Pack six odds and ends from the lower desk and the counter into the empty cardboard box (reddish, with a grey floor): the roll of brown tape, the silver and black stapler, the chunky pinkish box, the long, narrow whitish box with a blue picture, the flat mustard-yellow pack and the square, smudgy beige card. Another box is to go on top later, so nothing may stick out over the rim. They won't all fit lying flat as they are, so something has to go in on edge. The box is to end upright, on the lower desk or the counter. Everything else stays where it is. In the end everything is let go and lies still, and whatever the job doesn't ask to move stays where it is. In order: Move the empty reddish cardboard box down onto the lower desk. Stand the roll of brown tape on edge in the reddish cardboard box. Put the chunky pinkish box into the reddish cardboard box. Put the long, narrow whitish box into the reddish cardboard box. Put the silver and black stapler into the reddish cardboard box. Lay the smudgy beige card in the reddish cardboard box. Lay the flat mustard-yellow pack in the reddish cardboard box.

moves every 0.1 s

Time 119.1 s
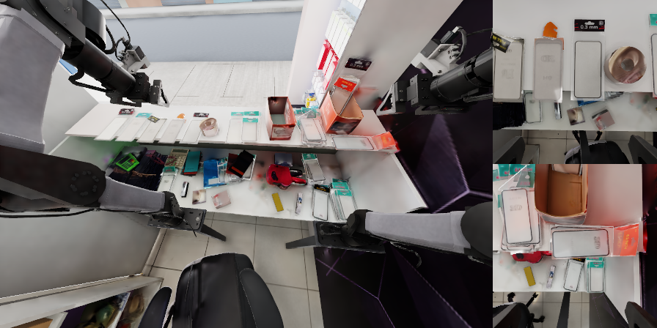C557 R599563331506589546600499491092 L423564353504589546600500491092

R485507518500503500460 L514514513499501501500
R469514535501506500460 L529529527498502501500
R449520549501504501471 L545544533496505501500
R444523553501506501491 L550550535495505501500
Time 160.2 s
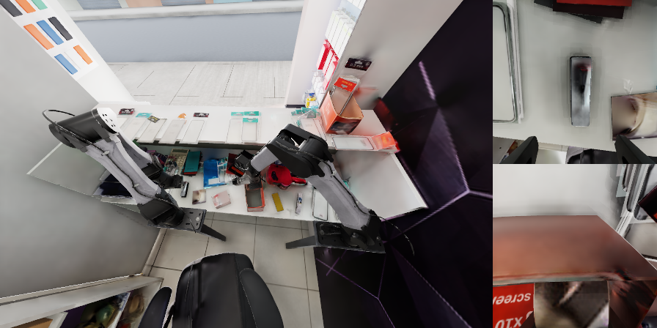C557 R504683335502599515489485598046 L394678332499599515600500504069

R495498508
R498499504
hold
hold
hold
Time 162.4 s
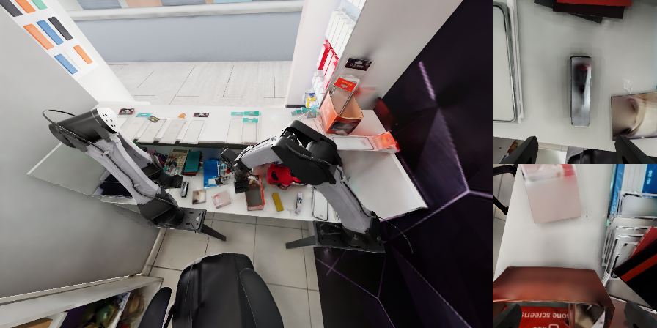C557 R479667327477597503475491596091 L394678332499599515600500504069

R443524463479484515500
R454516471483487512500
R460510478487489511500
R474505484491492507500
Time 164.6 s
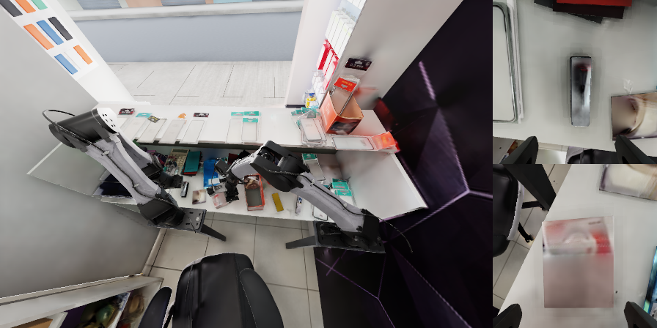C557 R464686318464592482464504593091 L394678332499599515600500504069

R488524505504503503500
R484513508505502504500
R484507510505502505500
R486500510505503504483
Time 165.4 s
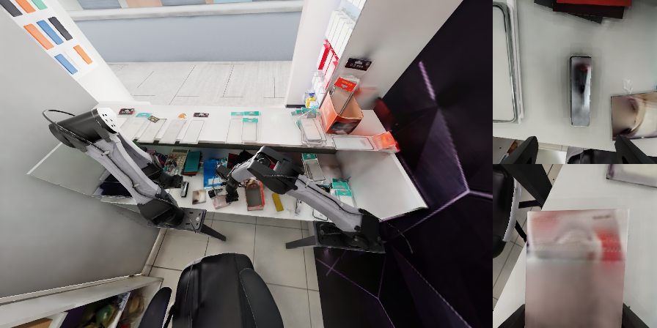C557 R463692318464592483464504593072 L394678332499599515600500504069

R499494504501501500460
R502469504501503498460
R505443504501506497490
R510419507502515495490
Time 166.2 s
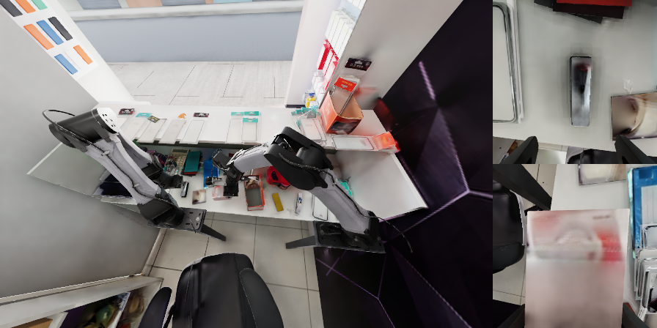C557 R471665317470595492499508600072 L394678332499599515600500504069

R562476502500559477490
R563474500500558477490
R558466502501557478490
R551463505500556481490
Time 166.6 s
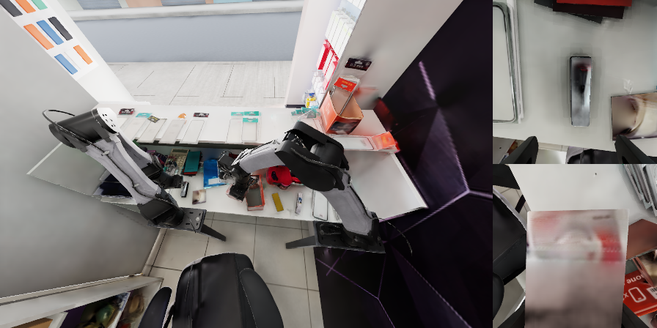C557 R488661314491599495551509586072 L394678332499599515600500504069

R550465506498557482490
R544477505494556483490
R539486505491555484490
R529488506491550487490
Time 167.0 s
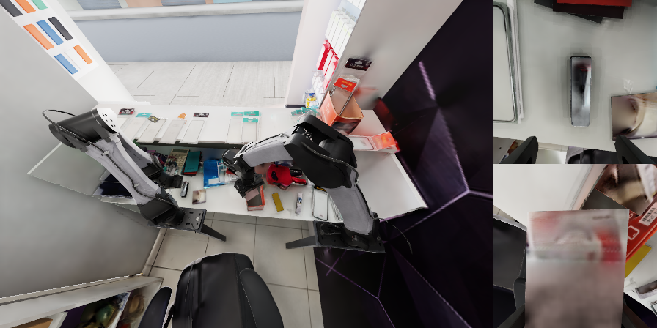C557 R498656313503599488586504550072 L394678332499599515600500504069

R520489505491545491490
R515493503492536493490
R515496502493529493490
R512497503496518495490
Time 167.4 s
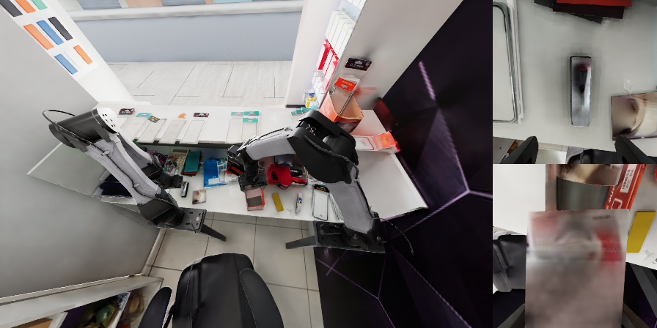C557 R501655314502598479598502519072 L394678332499599515600500504069

R509498504498510496490
R507498504499506497490
R507498504500504497490
R507498505500504497490
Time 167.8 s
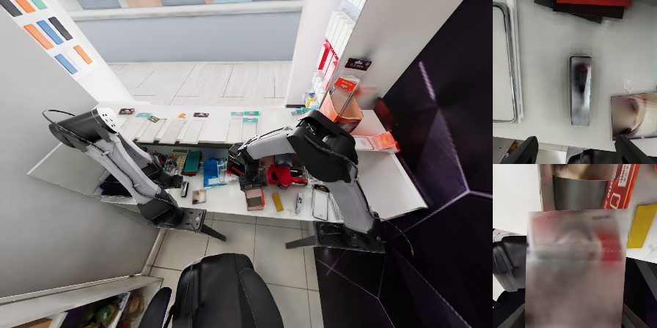C557 R501655314501597478599502515072 L394678332499599515600500504069

R507497505501504497490
R507497505501504497490
R507497505501503497490
R505497504501502497490
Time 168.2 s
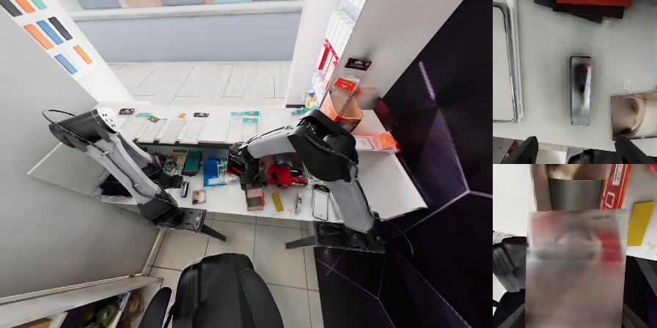C557 R503655315502597477599501512072 L394678332499599515600500504069

R503498503
R502499502
R502500501
R502501501
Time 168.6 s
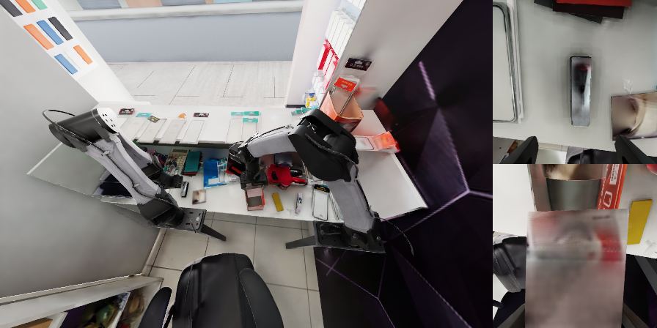C557 R503654315502597477599500511072 L394678332499599515600500504069

hold
hold
hold
hold
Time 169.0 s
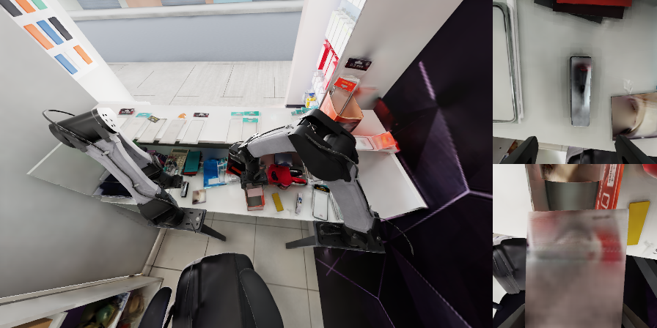C557 R503654315503597478599499512072 L394678332499599515600500504069

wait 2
R498515502502500502490
R496529505504501503490
R496541505504501503490
R496548503503501503490
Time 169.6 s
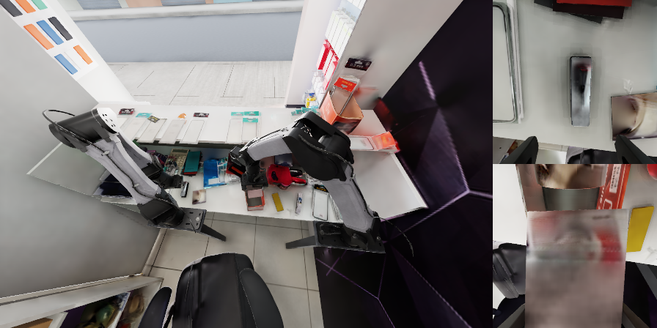C557 R503659315503598479599499511072 L394678332499599515600500504069

R496546503502500503490
R496543503502500504490
R496536502502500503490
R498531501502500503490
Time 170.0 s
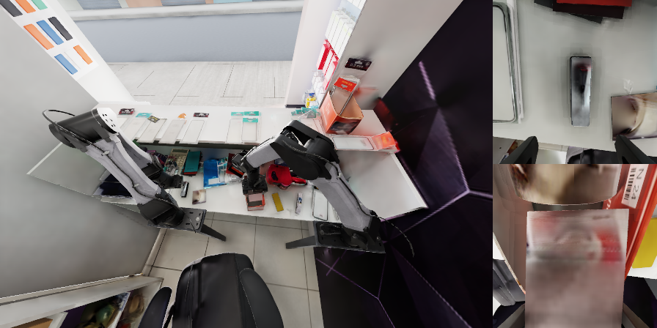C557 R504673315504598478599498511072 L394678332499599515600500504069

R495524504502500503490
R492519506502500504490
R493517505502500503490
R493515506502500503490
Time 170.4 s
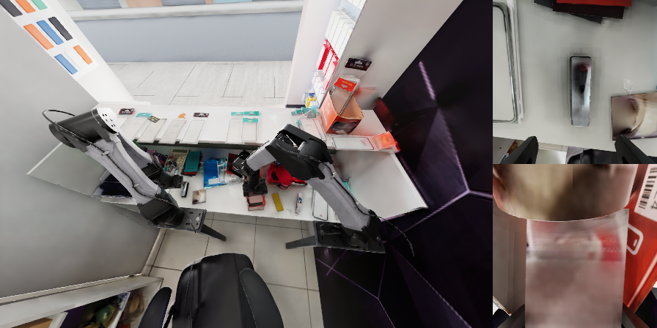C557 R504679315504597478599498511072 L394678332499599515600500504069

R493509506502500503490
R493505505502500503490
R494501503501500503514
R496501500500500502506
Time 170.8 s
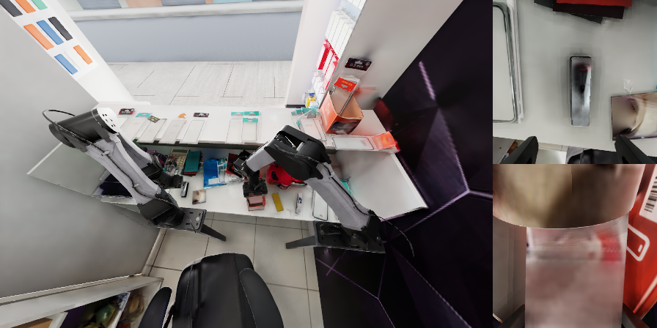C557 R504680315505597478599498511074 L394678332499599515600500504069

R498499499499500501505
R499497498
R502479498
R505462497500500500500
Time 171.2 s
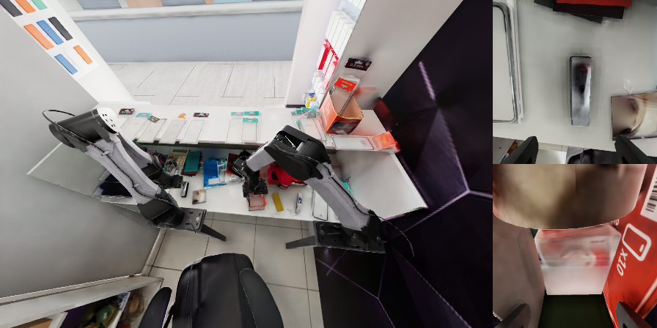C557 R504680315505597478599498511075 L394678332499599515600500504069

R507448503506503502476
R508439511512505505475
R525462518522512509486
R542490522530517511500
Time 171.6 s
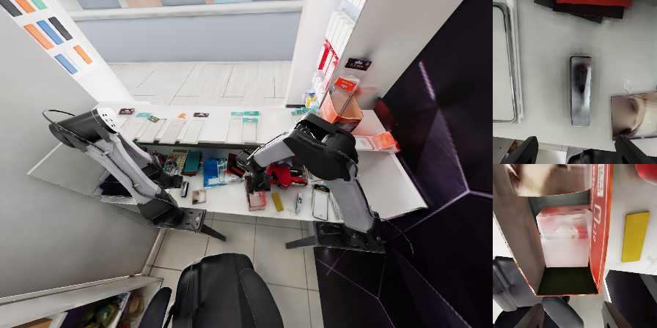C557 R508666315502599485600499507052 L394678332499599515600500504069

R558510517531520509500
R556514520532520509500
R548507525534518510500
R545501528535517511500
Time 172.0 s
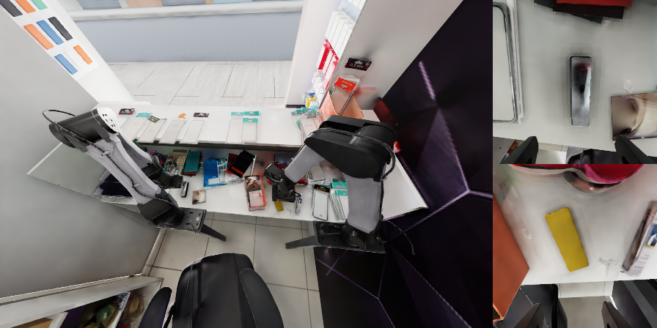C557 R539674309505600506599496486052 L394678332499599515600500504069

R544502524531514509500
R544505519527512506500
R535504517522509505500
R530505513518507503500
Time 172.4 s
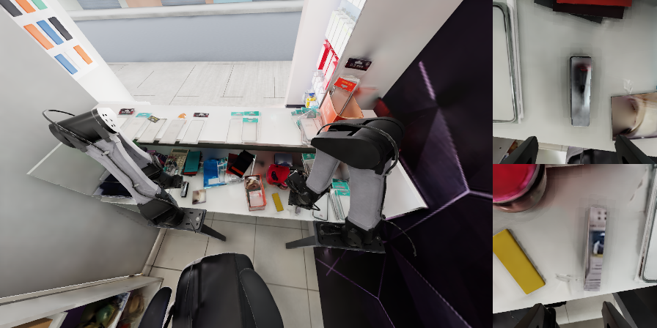C557 R558678306508598519596498471052 L394678332499599515600500504069

R521504505511503501500
R515503499505501500500
R506500502504499501500
R502498504504499501500
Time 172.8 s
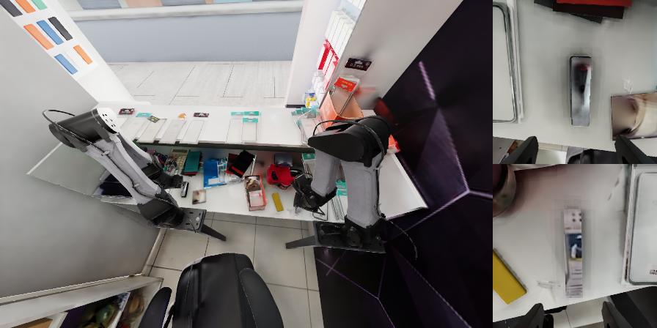C557 R564680305510597520594497467052 L394678332499599515600500504069

R500497505505498501500
R499497505504498501500
R499497504504498501500
R500497504504498501500
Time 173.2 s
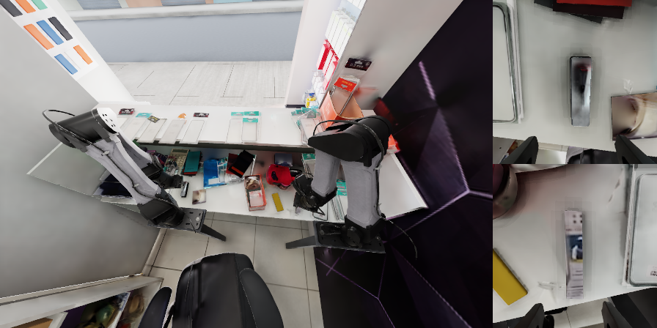C557 R564680305510597521594498467052 L394678332499599515600500504069

R500497504504498501500
R499498504503499501500
R498499505
R499499504
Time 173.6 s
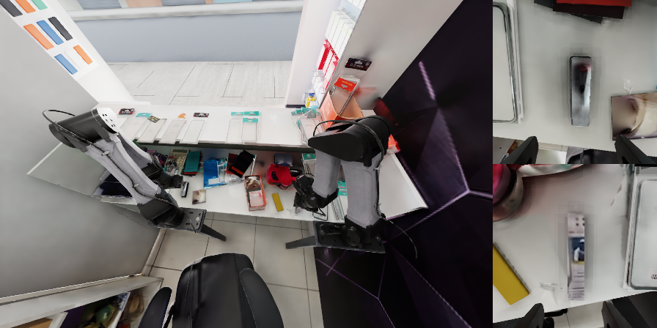C557 R563679306508597524595500469052 L394678332499599515600500504069

hold
hold
hold
hold
R497513516504499502500
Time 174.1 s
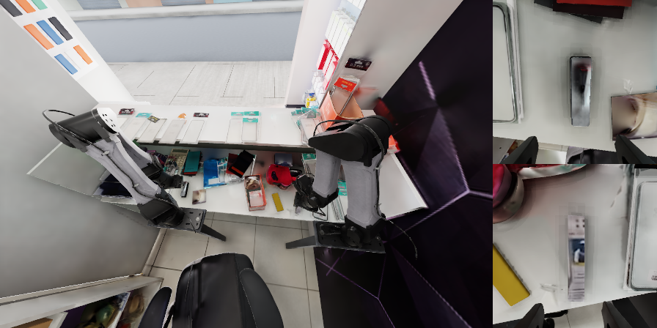C557 R564679306508597524595500468052 L394678332499599515600500504069

R494526532508497505500
R498536531506498504500
R496535531506498504500
R492529522505497505500
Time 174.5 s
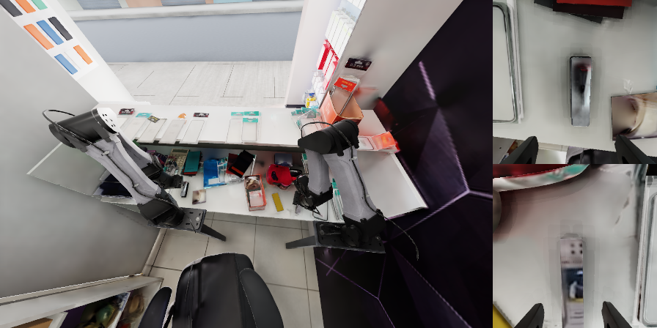C557 R566691312510596526594500467052 L394678332499599515600500504069

R492528512502498504500
R493523504500498503500
R493518503499499503500
R493509502499499504482
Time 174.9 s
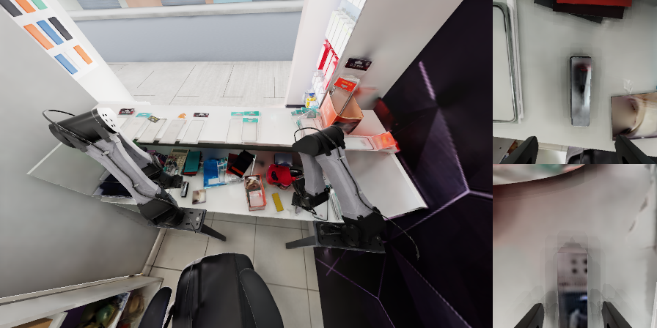C557 R567697313510596526595499468048 L394678332499599515600500504069

R494504501499499504482
R497502496498499503460
R499501492497499502465
R500499488496499501478
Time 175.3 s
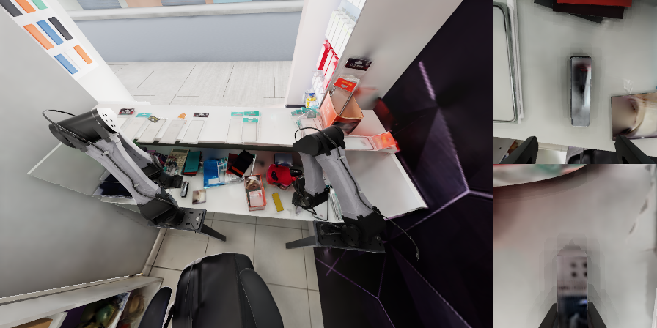C557 R567698313510596526595499468022 L394678332499599515600500504069

R501498485494499500478
R503476477490500499478
R503455472486500498490
R496434469484499499490
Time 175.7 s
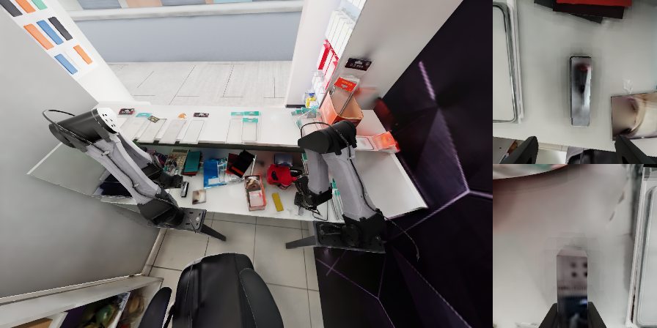C557 R568688310512597522595496468022 L394678332499599515600500504069

R489429467483499500490
R461445471481495503490
R437461474478492506490
R425482474472488506490
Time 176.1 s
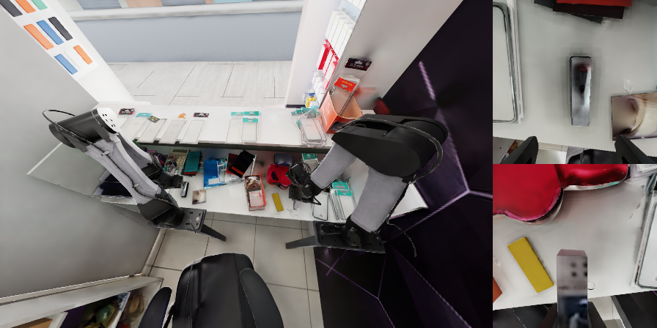C557 R552670312504598519598500479022 L394678332499599515600500504069

R422489479471487507490
R425491480472485507490
R428493477471483505490
R434492478474484505490
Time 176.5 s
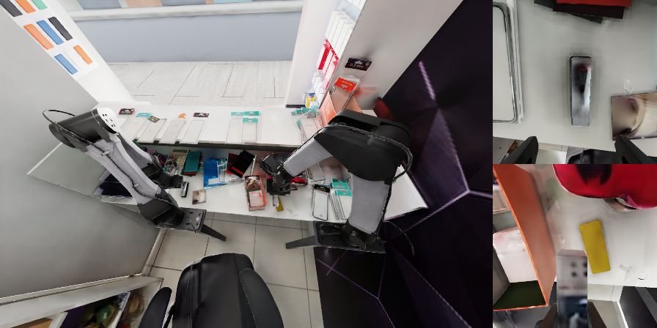C557 R525667315494600503600506495022 L394678332499599515600500504069

R437491483476485506490
R450493485480487505490
R459495487483489504490
R473497488488493503490
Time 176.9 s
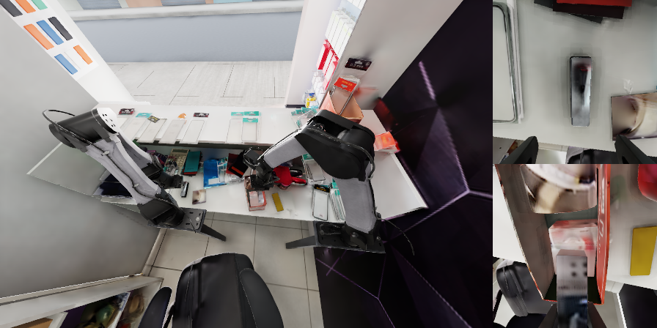C557 R507665318487599493599513506022 L394678332499599515600500504069

R480499490491495502490
R488499488493497501490
R492500487493498501490
R494499486493498501490
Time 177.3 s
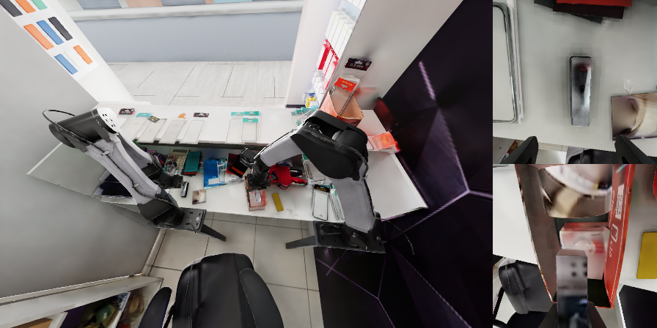C557 R505665319487599492599514508022 L394678332499599515600500504069

R495499486493498501490
R495499486493498501490
R495499486493498501490
R495499488494498501490
R496499491495499500490
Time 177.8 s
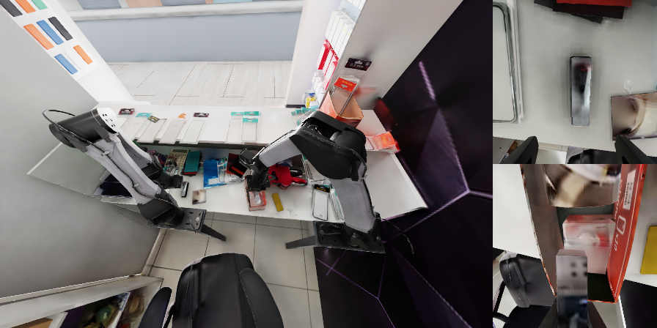C557 R504665317486598488599515508022 L394678332499599515600500504069

R498499495497500500490
hold
hold
hold
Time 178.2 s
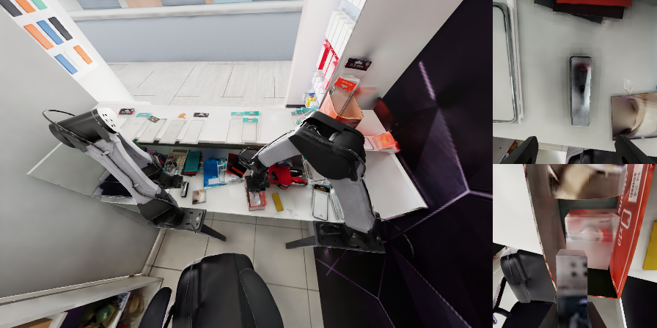C557 R503665315486598485598515508022 L394678332499599515600500504069

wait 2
R496509511502501501490
R491518521505501503490
R488526518505500503490 L498501503501499501500
R486528512505499504490 L497502505
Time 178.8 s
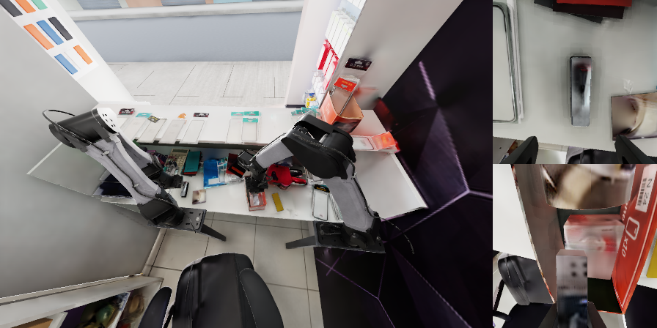C557 R502671316487598484599514508023 L394678332499599515600500504069

R487527511505499504490 L498516511502499502500
R488526513505499504490 L498528516502499502500
R490520519506500503490 L499536517
R493514524506500503490 L498535517502499502500
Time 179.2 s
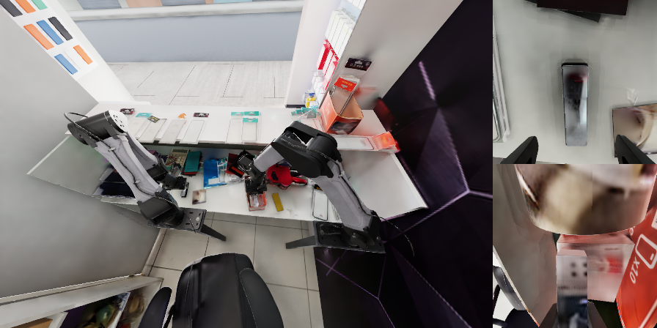C557 R502679317488598484599514508023 L396687334501599513600499503069

R491507530508501504490 L495530515502498503500
R490504533510501505490 L495528511502498503500
R488499529516502506490 L496521505501498502500
R487495522520503507490 L498516501
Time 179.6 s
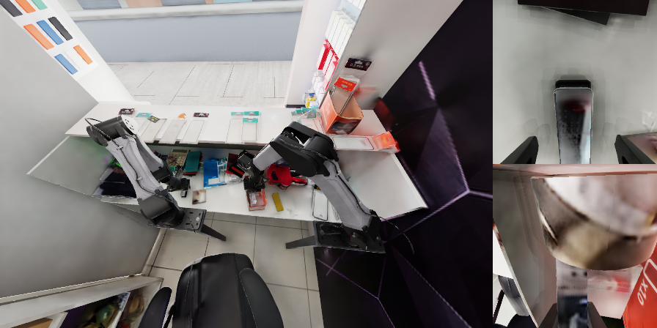C557 R499681321484598488598517509023 L396696336501599513600499502069

R490497517522503506490 L498508501500498501482
R490494518524504507490 L497503501500498501482
R484488524526505508490 L497501502500498501472
R483487525527506509490 L498501500499498501481
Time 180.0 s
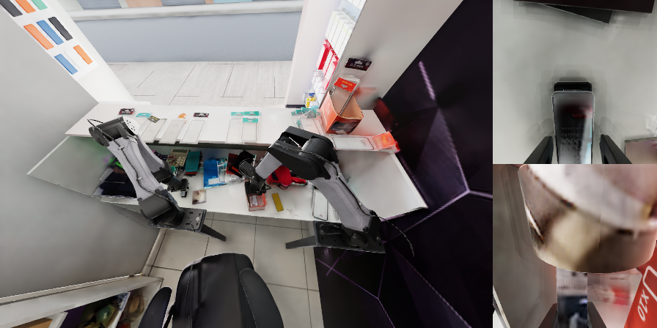C557 R500684320483599502598516511023 L396697336501599513600499502038

R487494521526506508490 L498501500499498501460
R492501516525506506490 L498501500499498501467
R495502510521505505490 L500498497498498500474
R498504505516504503490 L502496493496498499474
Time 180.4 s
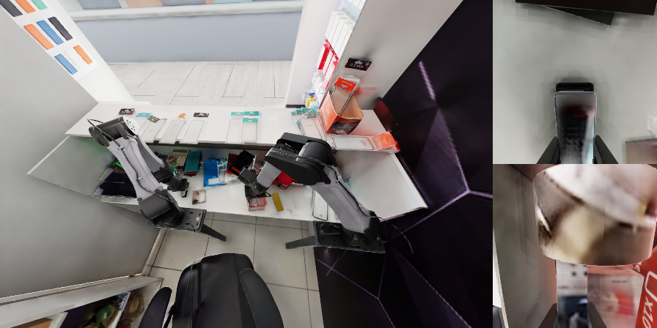C557 R500685321482597517598516512023 L395697336501599514600499502027

R500503504509503503490 L509472485493498497474
R502504503504502502490 L515447476490497495490
R500503504502501502514 L521428483495494497490
R498502504502501502507 L527423490499492499490
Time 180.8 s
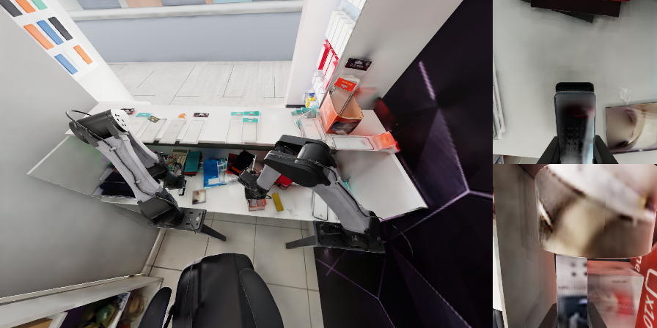C557 R500686320483596521598515513027 L398681334501599512600498505027

R500500503502501501506 L549450495503489499490
R500497503502501501500 L567475496505486497490
R508479504502501500500 L581493486501485495490
R516461505501502498500 L580495483501483495490
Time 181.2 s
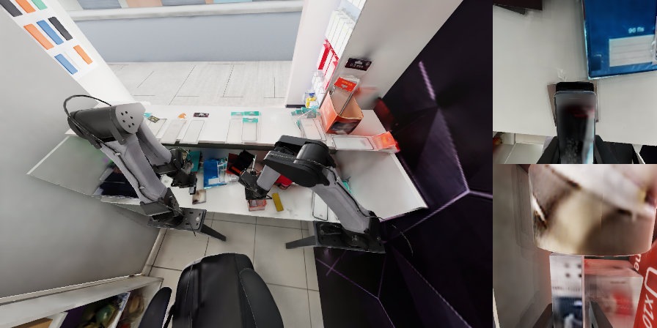C557 R500686320483596521598514513030 L418673331504599512600495505027

R522439504501500499500 L574491491503482496490
R522422505502498500500 L572488495505481497490
R539432502502493500500 L573489495504482497490
R558450495501488498500 L574489492502483498490
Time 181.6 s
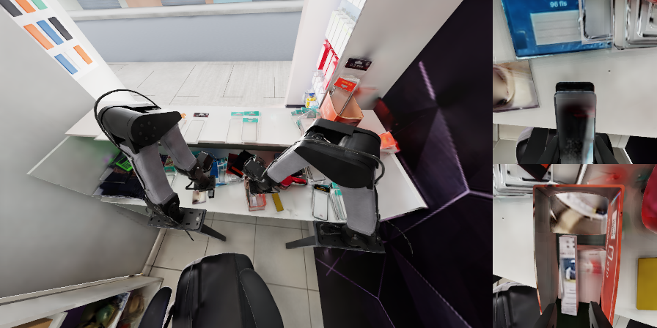C557 R508665320482596521598515515030 L448671324507599510599492507027

R580474485499486493500 L571492491501484500490
R587486481498484491500 L569494491500485501490
R584487481498483491500 L567496488500487502490
R581485482498482492500 L562498485499488503490
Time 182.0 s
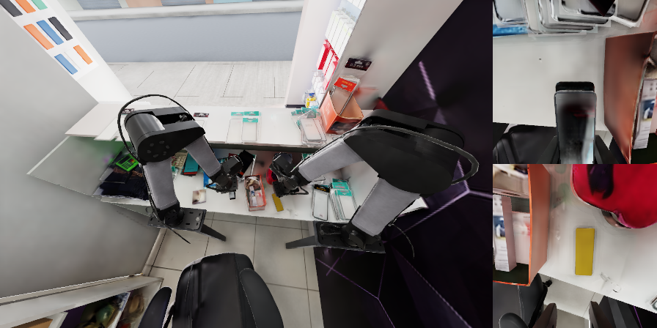C557 R537660313490599514597506525030 L477669321512599512599487509027

R573485484499483493500 L558498487500490503490
R568487483499484494500 L557496491501492502490
R555491486499486495500 L547497496502493501490
R545493489499489496500 L538498498502495501490
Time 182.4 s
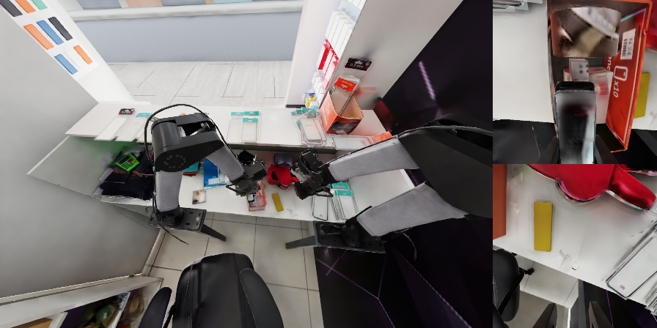C557 R558656310495599510595502533030 L499668317515598512598483511027

R528495495501493497500 L524499501503496501490
R517496499502497499500 L517499503503498501490
R508497500 L508499503503498501490
R506498500 L502499504503498502490
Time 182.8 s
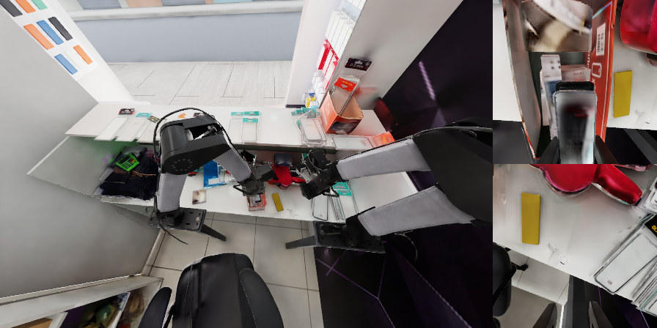C557 R562656310496599509593501536030 L505668317517598513598482512027

R504498499 L499500504502498502490
R503498499 L498500504502498502490
R503498499 L499500504502498502490
R503498499 L499500504502498502490
